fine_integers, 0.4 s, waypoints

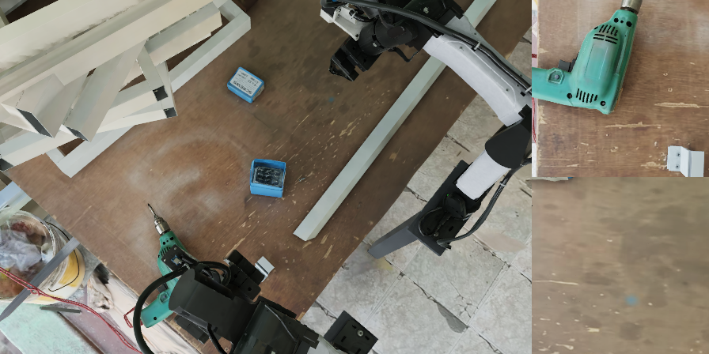R 386 -252 246, 42 4 -91, 4 -100 -2, 92. L 280 270 318, 50 -1 -87, -1 -100 1, 92. Camera 182 244 1135, 17 -21 -96, -76 -65 0
38569,-25182,24559,-30388,-599,-6638,9180,28020,27005,31805,30255,-53,8037,9180

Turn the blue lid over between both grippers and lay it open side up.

49986,-18377,15307,-30407,-1271,-6787,9180,28020,27005,31806,30255,-53,8038,9180
